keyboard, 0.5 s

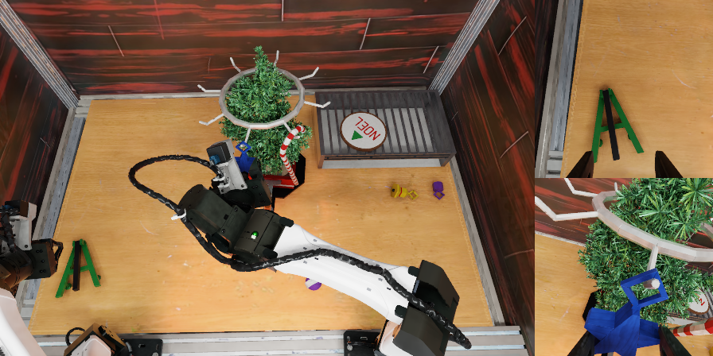R -54 628 346, 6 35 93, 94 -33 6, 49. L -463 717 210, -6 82 57, 100 0 9, 42. Camera 924, -1 89 46, 100 2 0

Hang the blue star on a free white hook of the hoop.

R> s1 z29 L> x1
